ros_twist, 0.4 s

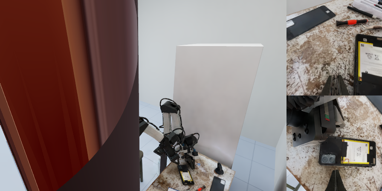R 189 110 58, 48 27 -84, 75 -62 22, 0. L 273 179 21, 67 -46 -59, -55 -84 2, 10. Camera 530 -649 874, -62 70 -36, 75 66 0

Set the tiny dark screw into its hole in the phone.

right_twist: {linear: {x: 0.000, y: 0.000, z: 0.000}, angular: {x: 0.00, y: 0.00, z: 0.00}}
right_gripper: {position: 0.000}
left_twist: {linear: {x: 0.001, y: 0.002, z: -0.004}, angular: {x: 0.00, y: -0.01, z: 0.00}}
left_gripper: {position: 0.011}
